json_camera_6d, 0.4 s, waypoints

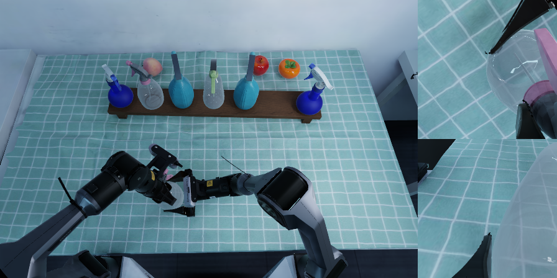R -126 178 812, -95 20 24, -9 -91 40, 82. L -135 142 723, 12 35 93, 81 51 -30, 32. Camera 857, -2 -43 -90
{"right": {"position": [-0.126, 0.178, 0.812], "rotation": [-0.298, -0.358, -0.885, -0.086, -0.913, 0.399], "gripper": 0.082}, "left": {"position": [-0.135, 0.142, 0.723], "rotation": [0.579, -0.785, 0.221, 0.806, 0.510, -0.299], "gripper": 0.032}}

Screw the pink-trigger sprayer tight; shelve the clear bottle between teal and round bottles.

{"right": {"position": [-0.127, 0.179, 0.810], "rotation": [-0.292, -0.345, -0.892, -0.101, -0.916, 0.387], "gripper": 0.042}, "left": {"position": [-0.136, 0.144, 0.725], "rotation": [0.860, -0.502, 0.088, 0.498, 0.789, -0.359], "gripper": 0.000}}
